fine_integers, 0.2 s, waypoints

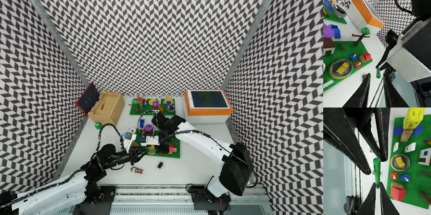R 176 -21 158, -20 40 -89, 98 0 -22, 7. L 175 37 179, 38 -89 -26, -57 -45 69, 26. Camera -47 -54 795, 64 1 -77, 0 -100 -1
17581,-2054,15768,-19428,-18617,-1881,729,17474,3669,17887,18857,-3524,8207,2557

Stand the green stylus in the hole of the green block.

17575,-2052,15767,-19426,-18619,-1879,0,17977,3188,19090,18539,-3475,8540,2580
